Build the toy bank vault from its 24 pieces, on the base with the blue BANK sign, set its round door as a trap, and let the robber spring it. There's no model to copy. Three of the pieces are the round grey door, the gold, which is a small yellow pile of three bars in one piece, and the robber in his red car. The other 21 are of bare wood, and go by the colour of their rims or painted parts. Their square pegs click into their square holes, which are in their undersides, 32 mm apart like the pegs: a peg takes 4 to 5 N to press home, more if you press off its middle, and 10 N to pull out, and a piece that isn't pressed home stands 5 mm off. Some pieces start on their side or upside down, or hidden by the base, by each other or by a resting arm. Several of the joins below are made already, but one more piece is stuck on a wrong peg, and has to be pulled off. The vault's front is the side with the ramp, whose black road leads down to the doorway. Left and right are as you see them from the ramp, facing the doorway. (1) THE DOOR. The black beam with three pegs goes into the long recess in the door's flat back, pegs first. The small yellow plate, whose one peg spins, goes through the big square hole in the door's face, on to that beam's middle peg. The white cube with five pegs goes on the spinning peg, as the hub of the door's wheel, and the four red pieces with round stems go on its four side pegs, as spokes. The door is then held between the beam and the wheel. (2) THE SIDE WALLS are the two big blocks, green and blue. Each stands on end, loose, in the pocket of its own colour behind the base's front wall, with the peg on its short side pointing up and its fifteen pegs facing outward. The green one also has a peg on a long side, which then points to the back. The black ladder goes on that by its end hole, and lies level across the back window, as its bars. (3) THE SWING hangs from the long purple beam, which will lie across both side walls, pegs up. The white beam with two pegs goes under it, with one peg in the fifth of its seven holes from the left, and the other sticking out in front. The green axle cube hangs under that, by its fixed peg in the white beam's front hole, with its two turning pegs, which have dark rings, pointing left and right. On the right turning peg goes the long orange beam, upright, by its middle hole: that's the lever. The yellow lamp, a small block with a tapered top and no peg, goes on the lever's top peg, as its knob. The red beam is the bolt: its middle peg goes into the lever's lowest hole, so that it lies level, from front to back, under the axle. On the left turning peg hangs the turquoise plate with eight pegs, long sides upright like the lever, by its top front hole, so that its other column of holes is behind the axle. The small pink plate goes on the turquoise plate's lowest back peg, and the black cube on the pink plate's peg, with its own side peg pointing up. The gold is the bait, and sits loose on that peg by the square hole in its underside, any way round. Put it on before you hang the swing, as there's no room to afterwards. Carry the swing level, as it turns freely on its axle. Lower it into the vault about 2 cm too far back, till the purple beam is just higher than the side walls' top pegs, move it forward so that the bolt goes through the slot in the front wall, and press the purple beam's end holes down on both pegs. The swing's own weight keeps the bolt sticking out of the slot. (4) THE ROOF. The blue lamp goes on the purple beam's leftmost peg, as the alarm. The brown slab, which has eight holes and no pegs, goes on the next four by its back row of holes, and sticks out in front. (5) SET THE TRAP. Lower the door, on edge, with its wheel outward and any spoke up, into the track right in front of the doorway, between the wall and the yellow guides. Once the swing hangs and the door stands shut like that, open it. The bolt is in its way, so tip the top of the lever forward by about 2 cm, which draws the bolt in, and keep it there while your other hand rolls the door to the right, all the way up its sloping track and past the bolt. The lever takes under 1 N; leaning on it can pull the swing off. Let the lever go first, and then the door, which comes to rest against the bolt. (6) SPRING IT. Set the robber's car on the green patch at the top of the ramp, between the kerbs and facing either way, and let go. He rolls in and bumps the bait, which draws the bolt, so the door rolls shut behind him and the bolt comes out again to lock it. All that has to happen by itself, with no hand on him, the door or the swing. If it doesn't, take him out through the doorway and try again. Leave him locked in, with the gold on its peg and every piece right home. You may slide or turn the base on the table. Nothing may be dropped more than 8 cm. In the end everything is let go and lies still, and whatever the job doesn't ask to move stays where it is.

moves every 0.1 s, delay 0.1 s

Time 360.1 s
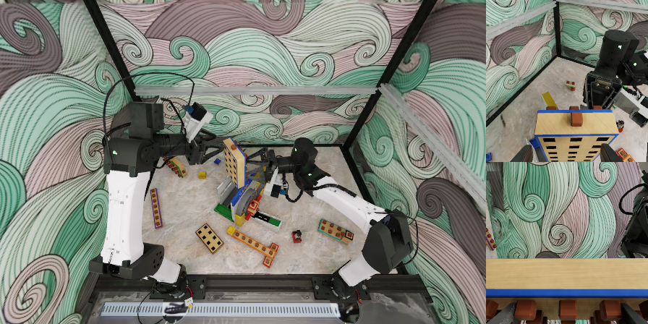C550 R501626348401498488503400497078 L483599350582537544548498412052

R497510504496503498490
R497510504496503498490
R497510504496503498490
R497510504496503498490
R497510504496503498490
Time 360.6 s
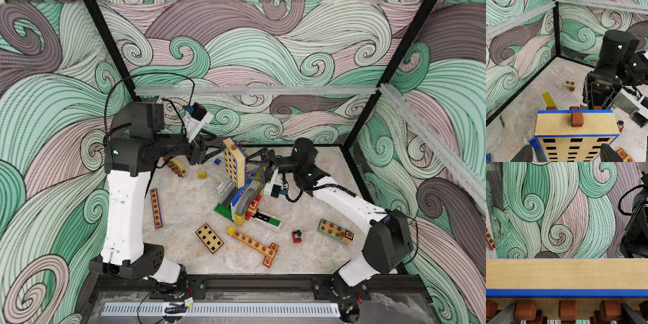C550 R501626348401498488503400497078 L483600350582537543547497412052

R497510503496502498490
R498509504496502498490
R498506504497502499490
R499505503498502499490
R499505503
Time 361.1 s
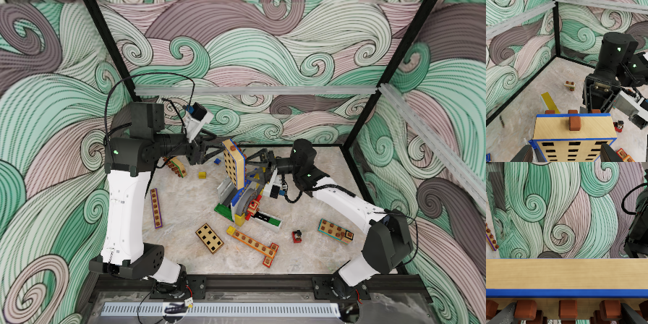C550 R501627348401498489502400499078 L483600350582537543547497412052

R499504503
R499504502
R499504502 L505499499501499501500
R499504502 L511498499502498501500
R499503502 L514498500503497502500
R499503502 L512498504504495502500
